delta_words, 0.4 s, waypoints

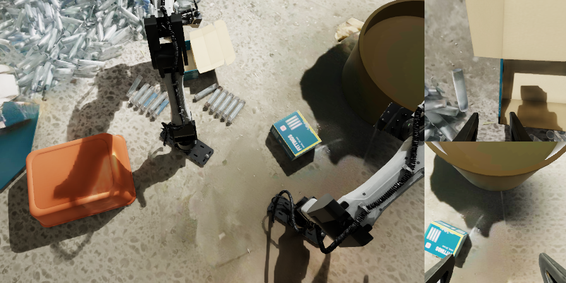R 482 675 267, 30 87 40, 82 -2 -57, 94. L -148 888 726, 2 99 11, 25 10 -96, 36. Camera 983, 0 95 33, 100 0 0

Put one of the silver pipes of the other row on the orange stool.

L right 2 down 46 near 6 tipnear 8 cw 1 tipright 1 close 1
